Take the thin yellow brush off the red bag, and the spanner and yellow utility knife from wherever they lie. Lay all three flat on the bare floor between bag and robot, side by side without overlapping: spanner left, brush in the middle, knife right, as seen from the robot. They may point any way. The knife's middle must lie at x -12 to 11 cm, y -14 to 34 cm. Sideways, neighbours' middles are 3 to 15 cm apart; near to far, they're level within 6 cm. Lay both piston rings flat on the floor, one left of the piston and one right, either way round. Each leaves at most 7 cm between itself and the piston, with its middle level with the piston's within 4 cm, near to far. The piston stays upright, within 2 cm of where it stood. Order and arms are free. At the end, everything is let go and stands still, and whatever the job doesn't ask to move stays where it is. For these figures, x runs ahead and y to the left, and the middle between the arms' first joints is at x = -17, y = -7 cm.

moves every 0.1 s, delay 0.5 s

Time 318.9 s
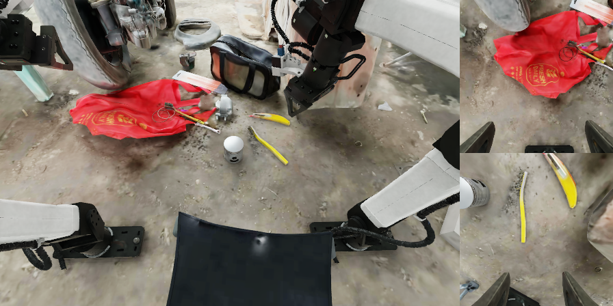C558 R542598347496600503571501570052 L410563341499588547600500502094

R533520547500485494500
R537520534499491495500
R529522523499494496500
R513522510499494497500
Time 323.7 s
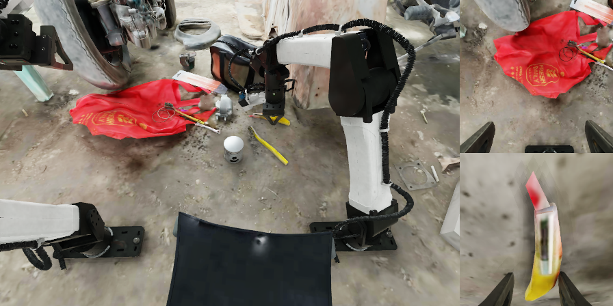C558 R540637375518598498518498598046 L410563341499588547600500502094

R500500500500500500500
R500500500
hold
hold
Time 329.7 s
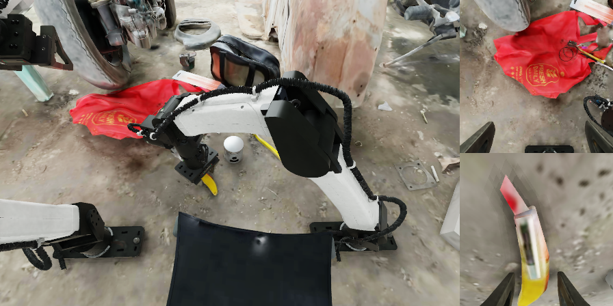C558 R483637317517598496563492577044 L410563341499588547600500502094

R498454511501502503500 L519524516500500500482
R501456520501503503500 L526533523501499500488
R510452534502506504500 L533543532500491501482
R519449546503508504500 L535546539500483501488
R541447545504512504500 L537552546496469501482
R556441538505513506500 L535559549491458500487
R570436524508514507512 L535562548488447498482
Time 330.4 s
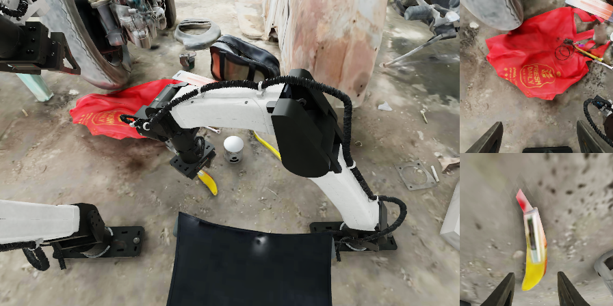C558 R481630319515599497563493577044 L415569343502590544600499498074

R572430517511516510512 L535557546488441496488
R571434513514517511515 L538548546491439494488
R568442514515519512509 L540546542490440492493
R569449513516521512513 L539545532490447492500
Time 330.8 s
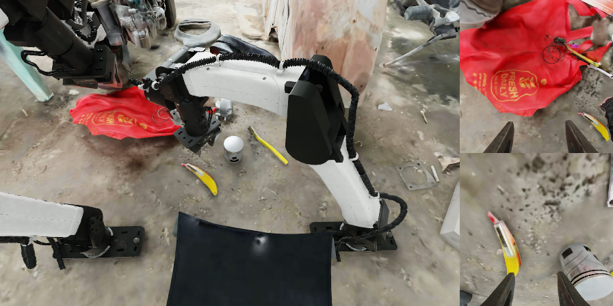C558 R486620332510599498571495570044 L430585353498593536600499508051

R570452513518522512509 L539546523489455492500
R571451511519523511513 L529542508489468494500
R571451509520523510509 L522539500491478495500
R572452509520522509513 L510531492492486498500
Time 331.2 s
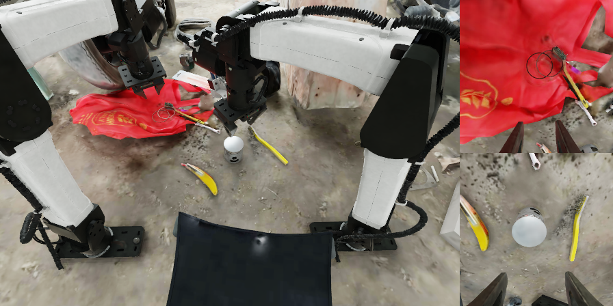C558 R510602336504600503582495557062 L444607371490598518584499554032

R574455507519521507509 L505525493495492499500
R576457506518518505509 L503522493496495500500
R576459504516515503505 L502522491495497500500
R568463504513510502500 L501518490494498501500
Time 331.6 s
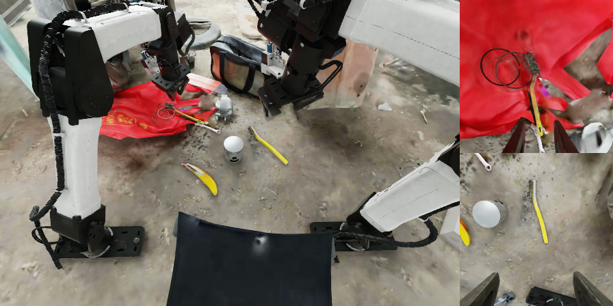C558 R534589338497599515593497538078 L456622383493599509557496582030

R560464505511506502500 L501515490494499501500
R545465507511501502500 L501514489494499501500
R534469507510499502500 L501514489494499501500
R520478506507496502500 L500514488493499501500
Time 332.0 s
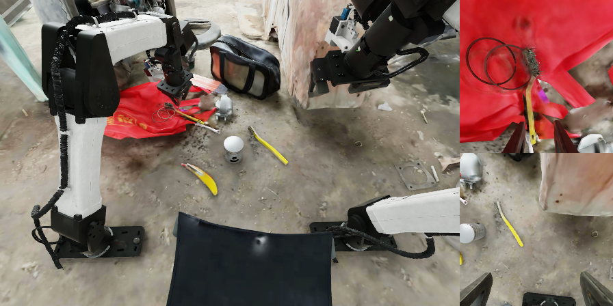C558 R560577341497594533599499511092 L457626383495600508550496587030

R513484506505496502500 L500514488493499501500
R507486505505496502500 L500514488493499501500
R504485504505497502500 L500514488493499502500
R501485503505497502500 L500514488493499502500
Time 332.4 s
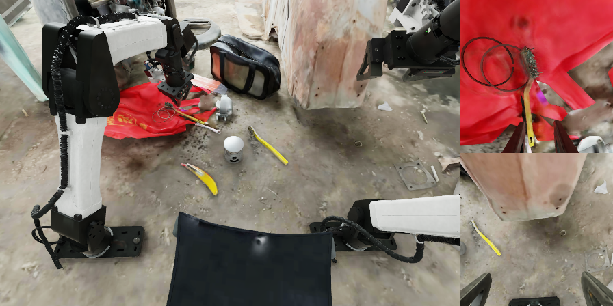C558 R582569343502591541600499497093 L457627384495600509549495587030

R499486502505498501500 L499514488493499502500
R498488501505498501500 L500513488493499502500
R498488501505499501500 L499512488493499502500
R498488501505499501500 L499512488493499502500
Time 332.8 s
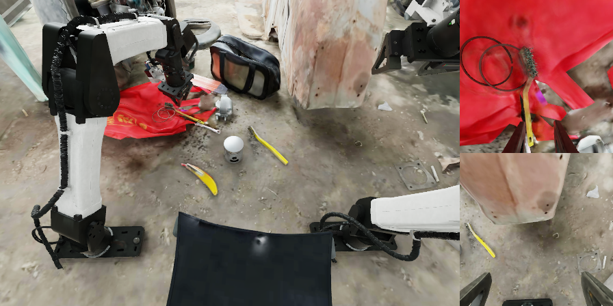C558 R588567345501591541600500498093 L458627384496600509549495587030

R498488501505500502500 L500512488493499502500
R498488502506500502500 L499512488493499502500
R498488502506500501500 L500512488493499502500
R499488502506500501500 L500512488494500502500
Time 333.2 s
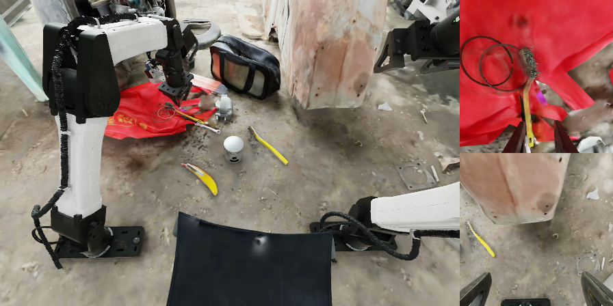C558 R588566345500591541600500500093 L458627384496600508549495587030

R499488502506500501500 L500512488494500502500
R499488502506500501500 L499512488494499502500
R499488502506500501500 L499512488493499502500
R499488502506500501500 L499511488493499502500
R499488502506500501500 L499512488493499502500
R499489502505500501500 L499511488493499502500
R499490501505500500500 L499511488493499502500
R500492501504500500500 L499511488493500502500
R500493501504500500500 L499512488493499502500
R500493501504500500500 L499511488493499502500
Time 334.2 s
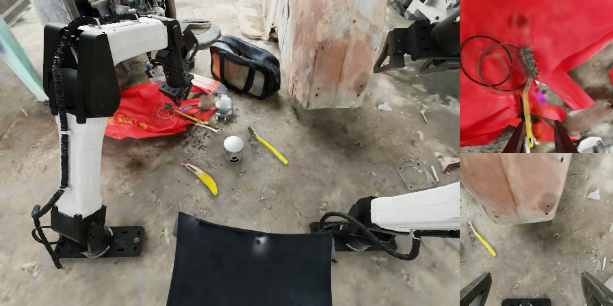C558 R588566345499591542600501500093 L458628384496600508549495587030

R500493501504500499500 L499511488493499502500
R500493501503500499500 L499511488493499502500
R500493500503500499500 L499511488493500502500
R500493501503500499500 L499511488493499502500
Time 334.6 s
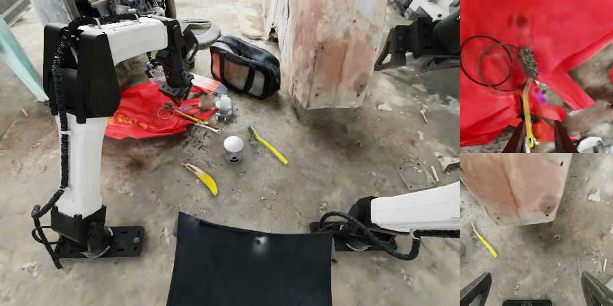C558 R588565345499591542600502500093 L458628384496600508549495587030

R500494500503500499500 L499510488494500501500
R500494500503500499500 L499507489495500501500
R500494500503500499500 L499506489495500501500
R500494500503500499500 L499506489495500501500
R500494500503500499500 L499509487495499501500
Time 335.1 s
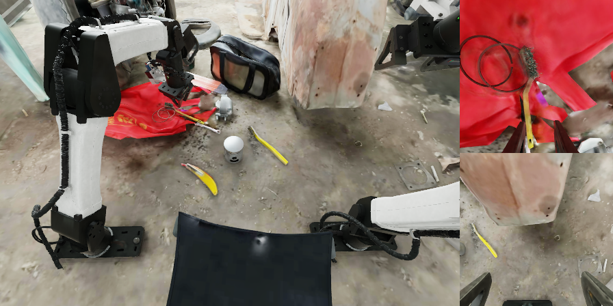C558 R588565346498590543600502500093 L458628384495600508549496587030

R500494500503500499500 L499511486495498501500
R500495500 L499513485495498501500
R500496501 L501509489497498501500
R500498502 L502507490
R501499503 L502506490498498500500
R501499503 L501507489498498500500
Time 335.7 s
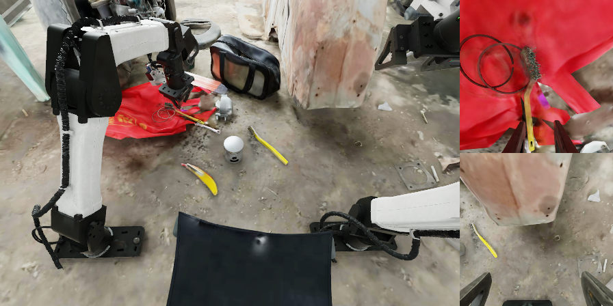C558 R588565345499590543600502500093 L457630383495600506548497587030

R501499503 L500504491
R501499503 L501503493
R501499503 L501503495
R501499503 L501503496
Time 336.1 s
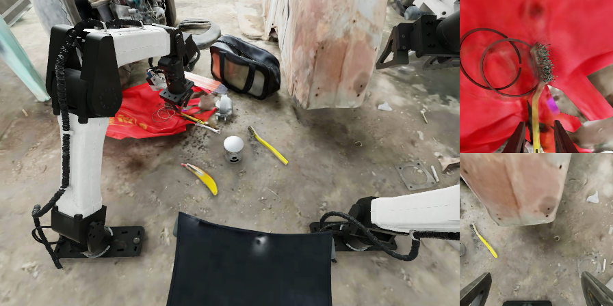C558 R587564345499590544600501500093 L457633381494600504547500588030

R501500503 L501504495
R501500503 L501506495
R500500503 L501507494
R501500503 L501508494
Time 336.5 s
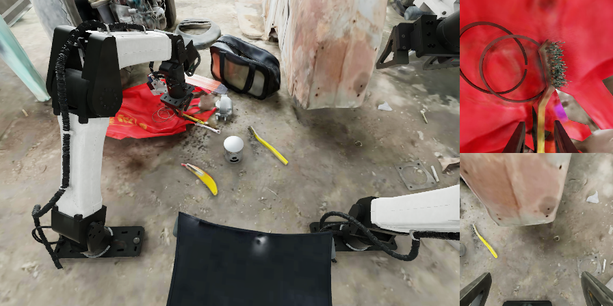C558 R588564345499590544600501500093 L457636379494600503546501589030

R501500503 L501510494
R501500502 L500500500500500500500
R500500503
R501500503
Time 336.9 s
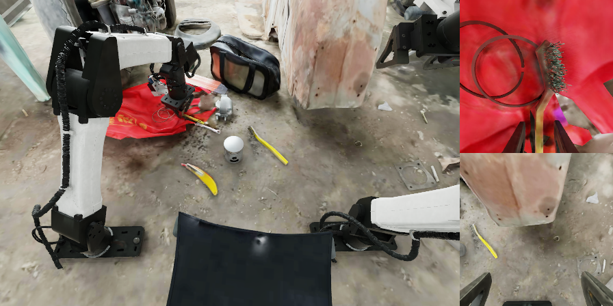C558 R588564345499589545600501500093 L457637380494600504546499589030

R501500502
R501500502 L500500500500500500470
R501500503 L500500500500500500470
R500500503 L503500505502500499489
R501500503 L503500506503500499493
R501500502 L503500506503500499493
R501500502 L503500506503500499493
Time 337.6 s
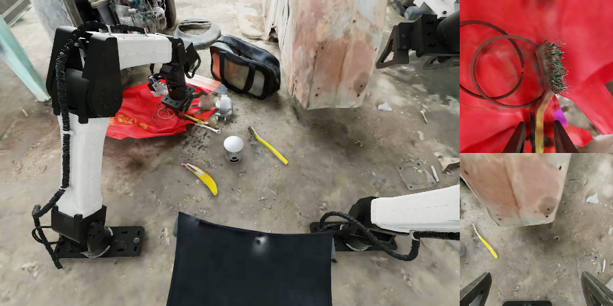C558 R588564345499589545600501500093 L457638379494600502546501589020

R501500503 L503500505
R501500503 L503500505
R500500503 L503500505
R501500503 L502500505
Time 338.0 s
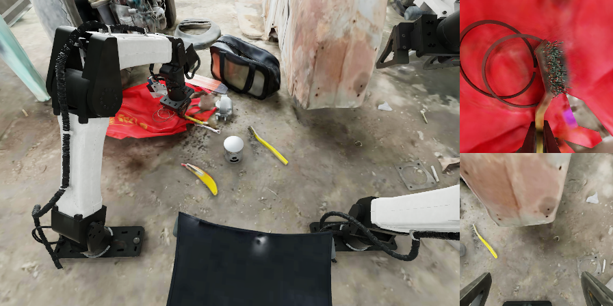C558 R588564345499589545600501500093 L457638378493600501546502589007

R501500502 L502500504
R501500502 L502500504
R501500503 L502500504
R500500502 L502500504
R500500502 L502500503
R501500502 L502500503
R501500502 L502501503
R501500502 L502500503
R501500502 L502500503
R501500502 L502500503
R500500502 L502500503
R500500502 L502500503
R500500502 L502500502
R501500502 L502500502
R501500502 L502500502
R501500502 L501500502
R501500502 L501500502
R501500502 L501501502
L500501498
L499501496
L499501495
L499501495
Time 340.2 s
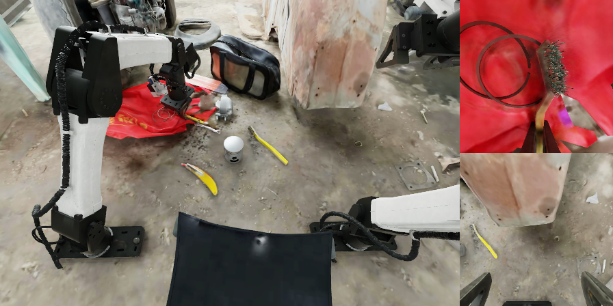C558 R588563345499589545600501500093 L457638380494600504546500589007

L498501495
L499493494
L499485494
L502470481497501501493
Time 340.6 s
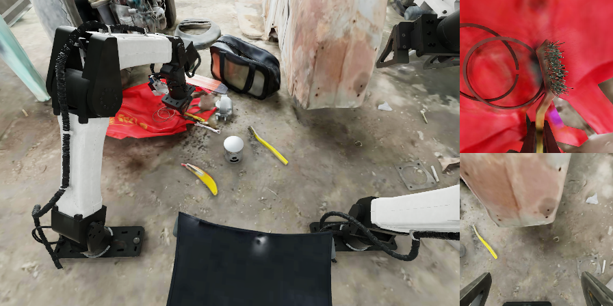C558 R588563345499589545600501500093 L458638381495600506546497589007

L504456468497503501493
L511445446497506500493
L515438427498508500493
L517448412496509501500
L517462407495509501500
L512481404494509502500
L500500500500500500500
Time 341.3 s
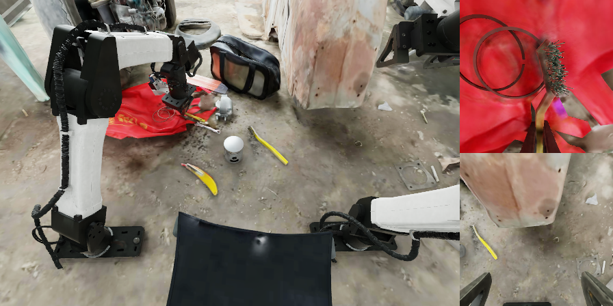C558 R588563345499589545600501500093 L459634378494600505548498588004

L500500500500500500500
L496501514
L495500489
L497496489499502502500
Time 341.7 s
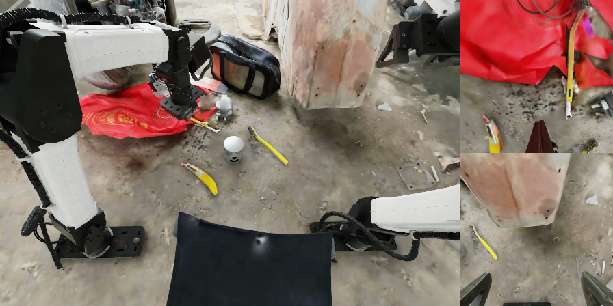C558 R588563345499589545600501500093 L468619354496600507559497581000

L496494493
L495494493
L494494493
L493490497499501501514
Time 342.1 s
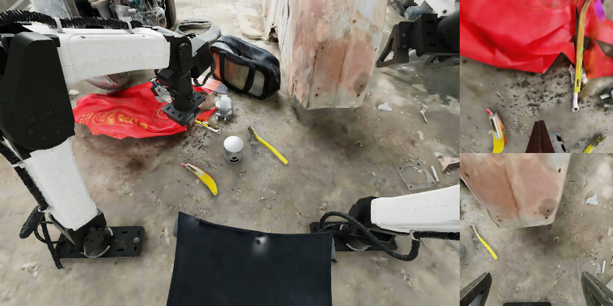C558 R588563345499589545600501500093 L469620352497600507559496581000

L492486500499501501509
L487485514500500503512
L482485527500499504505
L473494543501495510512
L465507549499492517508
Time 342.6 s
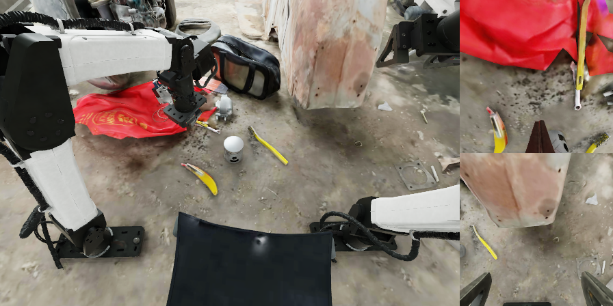C558 R588563345499589545600501500093 L470620351497600506560497580001

L464517545498493518511
L464519539498495516507
L468520521497498512500
L474520511497500510500
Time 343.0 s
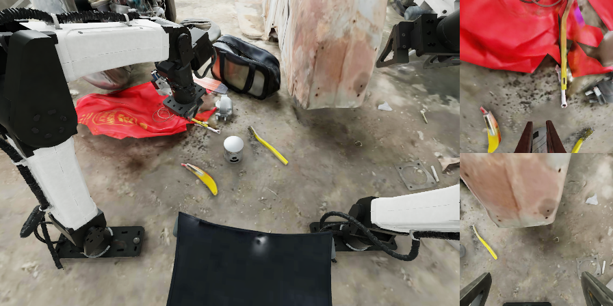C558 R588563346499589545600501500093 L470616358499599510558492581016

L482518502498502508500
L487517500498502506500
L487516499498502506500
L488515498498501506500
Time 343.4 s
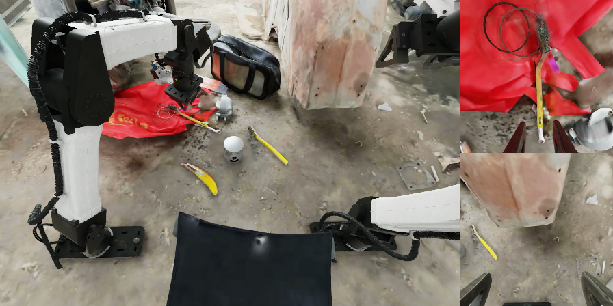C558 R588563346499589545600501500093 L464622375489599511551496586029

L487513498498501506500
L487511497498501506500
L487509497497501506500
L487508497497501506500
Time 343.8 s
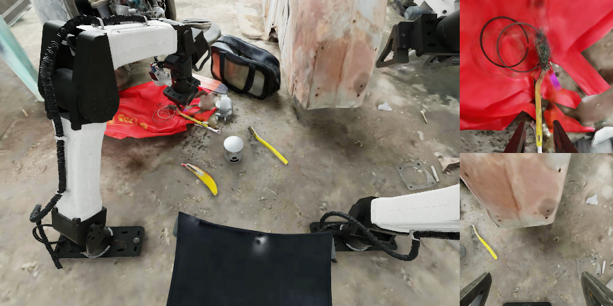C558 R588563346499589545600501500093 L461626377486598510551498586029

L487508496497501506500
L487507496497501506500
L487507497497501506500
L487507497497501506500
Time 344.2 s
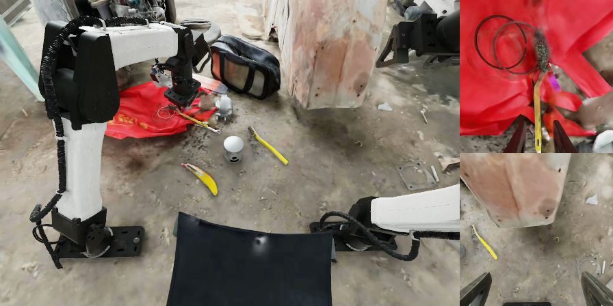C558 R588563346499589545600501500093 L461627377486598511551497586029

L487507496497501506500
L487507497497501506500
L487506497498501506500
L487506497497501506500
L487506497497501506500
L487506496497501506500
L487506496497501506500
L487506496497501506500
L487506496497501506500
L487506496497501506500
L488506496497501505500
L490505496497500504500
L492503495498500503500
L495502495498500502500
L496501495
L497500497
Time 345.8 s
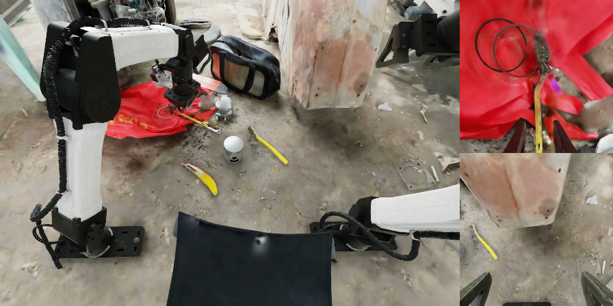C558 R588563346499589545600501500093 L460628377484598511552499586029

L497500497
L496502497
L494505498
L493508499
